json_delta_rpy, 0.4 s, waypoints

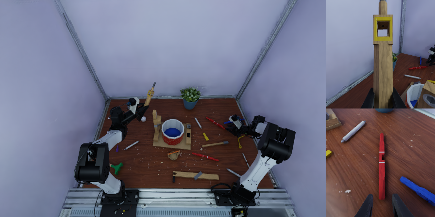R 419 -388 40, 54 60 -59, 74 -67 -1, 31. L 433 175 272, 65 -76 3, -75 -65 -6, 24. Camera -104 50 895, 64 3 -77, 1 -100 -3

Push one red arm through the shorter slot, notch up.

{"right": {"position": {"x": 12.5, "y": 14.3, "z": -25.9}, "rotation": {"roll": -0.3, "pitch": -0.7, "yaw": -0.4}}, "left": {"grip": 0.00}}
